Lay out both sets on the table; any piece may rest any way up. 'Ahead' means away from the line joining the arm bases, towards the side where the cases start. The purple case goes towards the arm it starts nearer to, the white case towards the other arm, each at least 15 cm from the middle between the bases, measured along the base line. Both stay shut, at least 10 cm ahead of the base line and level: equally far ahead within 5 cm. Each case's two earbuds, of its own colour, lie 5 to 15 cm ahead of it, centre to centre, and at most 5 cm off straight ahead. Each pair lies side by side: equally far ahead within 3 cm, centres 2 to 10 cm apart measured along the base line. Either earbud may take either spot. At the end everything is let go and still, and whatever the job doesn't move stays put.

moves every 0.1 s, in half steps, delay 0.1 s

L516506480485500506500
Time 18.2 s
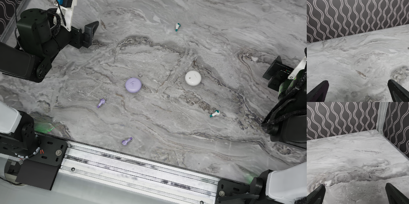C566 R596658345538532587590508457091 L446655384540530587590507456090

L531512460470498513500
L544512444459498518495
L546510444453496520495
L535526442446490523494
L528540436441488527500
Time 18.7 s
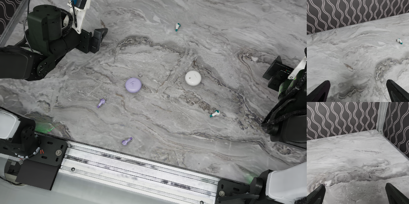C566 R596658345538532587590508457091 L456655376540547579588506452085

L524542428441488529500
L521536427443486528500
L521530427445486528495
L521532427443486530495
L521536425442486531495
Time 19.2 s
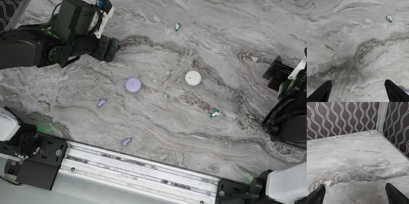C566 R596658345538532587590508457091 L466659364530574559587503451080

L519534424442488531500
L518530422443488530500
L518526420443488530500
L507520435459490524500
L503516437460492522494
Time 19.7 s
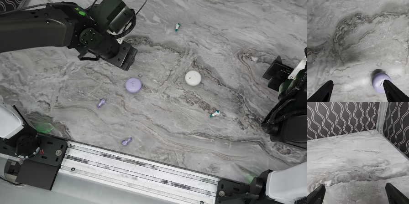C566 R596658345538532587590508457091 L475663353516593534588502453076

L501514438462492522494
L511512442462494520500
L505508453471496515500
L497506455473496515500
L496504460477496514500
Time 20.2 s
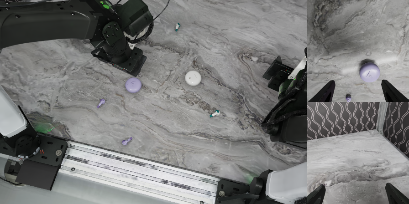C566 R596658345538532587590508457091 L479665346507598517589501455071

L503504460477496514500
L501504463479496513500
L499504463479496513500
L498502466480498511500
L498502466480498511500
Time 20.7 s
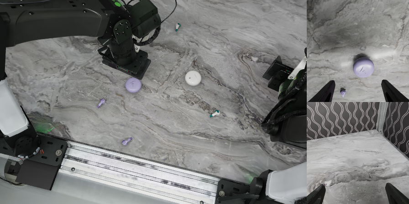C566 R596658345538532587590508457091 L481666342503600508590500456071

L494502468482498512500
L493500473486498512500
L490498478488498509500
L487498480490498509500
L488498482492498508500
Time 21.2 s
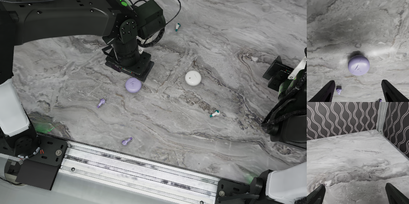C566 R596658345538532587590508457091 L483667340502600503590499456071

L488498484492498508500
L490498486494498508500
L491500490495500505500
L494500493
L497500497
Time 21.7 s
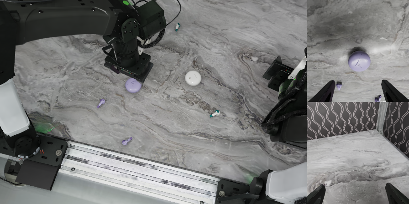C566 R596658345538532587590508457091 L482666338499600500590501457071

hold
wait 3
L505524503
L507540504
L509554504
L505556503
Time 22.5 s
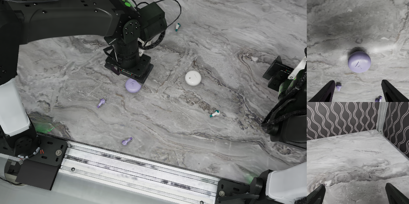C566 R596658345538532587590508457091 L482669338498600499590501457071

L502540500
L502532500
L500528500
L498530499
L495532497
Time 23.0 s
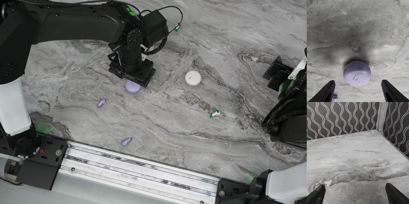C566 R596658345538532587590508457091 L483675339499600500590501456071

L495530497
L493530498
L493526496
L493520496
L495514497
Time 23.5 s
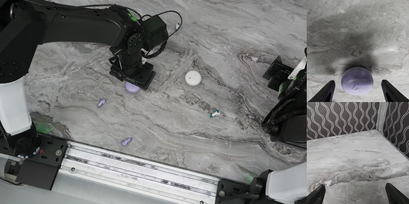C566 R596658345538532587590508457091 L483678339499600500590501456071

L493512496500498502493
L493514496499498502493
L493512496499500502490
L496508499500500500493
L498504499500500500490
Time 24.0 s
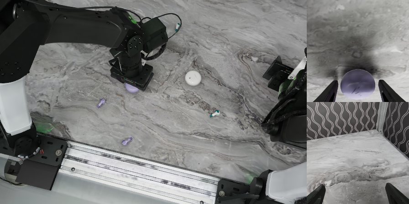C566 R596658345538532587590508457091 L483680338499600499590501457060

L498500500500500500493
L500498502500500500489
L500498502500500500492
L500498502500500500495
L500498502500500500495
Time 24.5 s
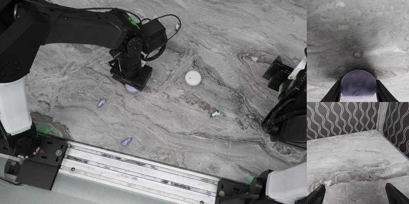C566 R596658345538532587590508457091 L482681338498600499590501457049

L500498502500500500495
L500498502500500500505
L496468499500502500507
L491436498500504500500
L467424491501512498500
L449418486503520495500
L436428481503524495500
L415456473500526500500
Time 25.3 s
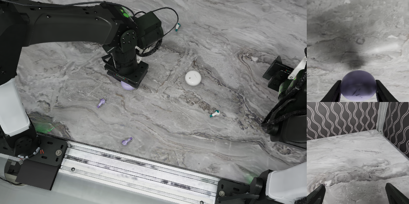C566 R596658345538532587590508457091 L479672337499600500588501452049

L409480471499530502500
L408490469499530502500
L413490472500532500500
L416488475501532498500
L418490477501532498500
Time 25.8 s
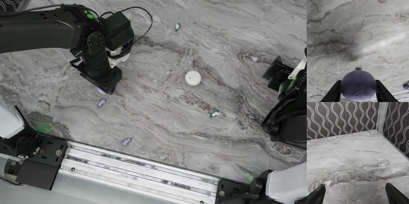C566 R596658345538532587590508457091 L462669331498600499580501440049

L416496475501532498500
L415504473502534500500
L419508470502532500500
L432520475500532500500
L449530484502530500500
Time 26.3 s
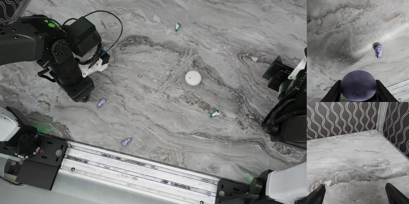C566 R596658345538532587590508457091 L445669326499600499570500429049

L462536489502526500500
L474532496503522497500
L487520505507518494500
L496516509507512494500
L500516508507510496500
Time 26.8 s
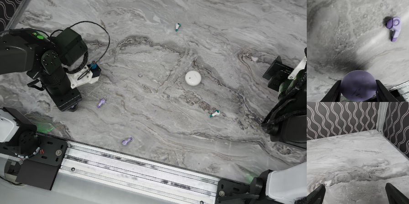C566 R596658345538532587590508457091 L438675322497600497562499421049

L500518508505506497500
L499520506503504497500
L499522506
L497520505
L499516504
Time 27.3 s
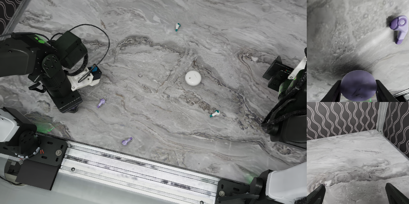C566 R596658345538532587590508457091 L438679322498600498560500420049

L499512506
L499508504504502499522
L499506502504502499522
L499504502502502500513
L498504500
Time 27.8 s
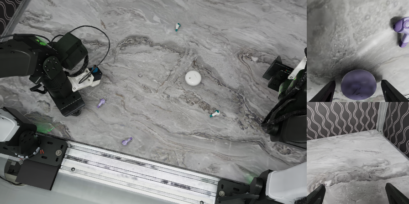C566 R596658345538532587590508457091 L438680323498600499560500420070

L499504502
L498504500
hold
hold
hold
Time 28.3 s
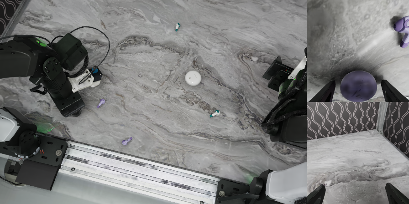C566 R596658345538532587590508457091 L438681323499600499559500419070

hold
L503464497
L509430494
L533418482502500500495
L552424469502498500495
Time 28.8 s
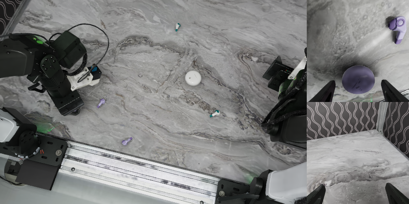C566 R596658345538532587590508457091 L439676323500600500558501419069

L552448452497496503500
L553468446495490505490
L560480449497486503490
L566488451497486503495
L569492454499484502490
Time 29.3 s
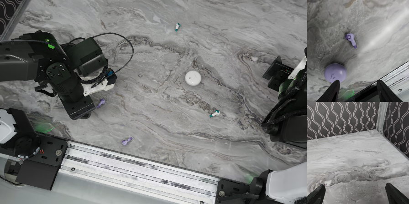C566 R596658345538532587590508457091 L451669314499600500553500415056

L578492456500484500490
L580492458501484498495
L582494457503484495491
L579494460503486495491
L573494462503486495495
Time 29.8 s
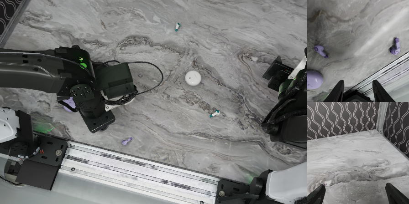C566 R596658345538532587590508457091 L463669305497600499555501416041

L563494470503488495500
L552492475503488495500
L545492481501490498500
L539492482501492498500
L534494486501494498500
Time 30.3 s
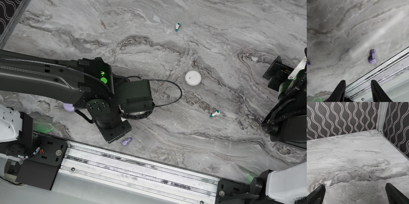C566 R596658345538532587590508457091 L473669299498600499557501418038

L529494485
L528494487
L530494487
L530494487
L524494488
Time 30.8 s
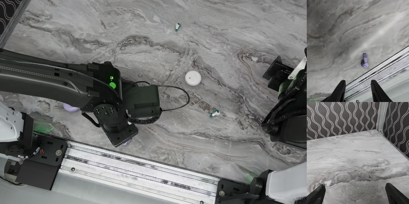C566 R596658345538532586590508457091 L476670297498600499558501419038

L519492491
L515492494
L513492495
L513492495
L513494495
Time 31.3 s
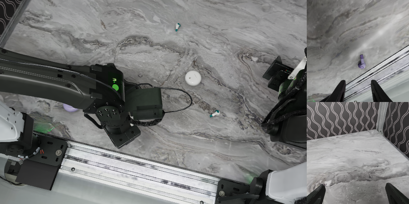C566 R596658345538532586590508457091 L477669296498600500558501419038

L509494496
L504498499
hold
hold
hold
